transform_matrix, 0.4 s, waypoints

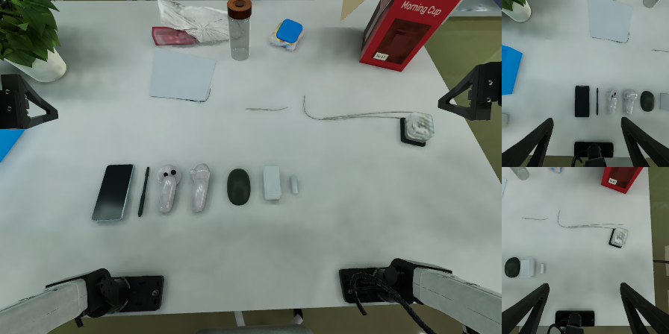R 278 -351 317, 51 -1 -86, 1 -100 2, 94. L 279 358 301, 46 1 -89, 3 -100 1, 91. Camera 67 10 559, 40 -3 -91, -3 -100 1
right matrix: 0.860 0.014 0.510 0.278 0.022 -1.000 -0.009 -0.351 0.510 0.019 -0.860 0.317; gripper: 0.094
left matrix: 0.889 0.031 0.456 0.279 0.032 -0.999 0.007 0.358 0.456 0.008 -0.890 0.301; gripper: 0.091

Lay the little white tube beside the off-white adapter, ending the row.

right matrix: 0.860 0.014 0.511 0.277 0.022 -1.000 -0.009 -0.351 0.511 0.018 -0.860 0.317
left matrix: 0.879 0.038 0.476 0.275 0.036 -0.999 0.012 0.358 0.476 0.006 -0.879 0.308; gripper: 0.092
